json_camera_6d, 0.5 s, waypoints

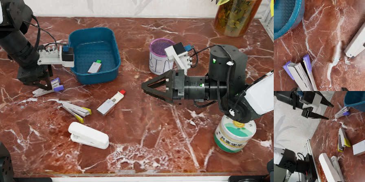R 27 -7 572, -98 -1 20, 20 23 95, 38. L -255 -30 672, 23 55 80, 16 79 -59, 47. Camera 571, 2 -65 -76
{"right": {"position": [0.027, -0.007, 0.572], "rotation": [0.056, -0.973, 0.223, 0.197, 0.230, 0.953], "gripper": 0.038}, "left": {"position": [-0.255, -0.030, 0.672], "rotation": [0.959, -0.267, -0.092, 0.163, 0.790, -0.591], "gripper": 0.047}}

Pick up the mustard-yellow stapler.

{"right": {"position": [0.028, -0.008, 0.572], "rotation": [0.057, -0.973, 0.222, 0.198, 0.229, 0.953], "gripper": 0.038}, "left": {"position": [-0.215, -0.008, 0.640], "rotation": [0.889, 0.326, -0.323, -0.457, 0.682, -0.571], "gripper": 0.045}}
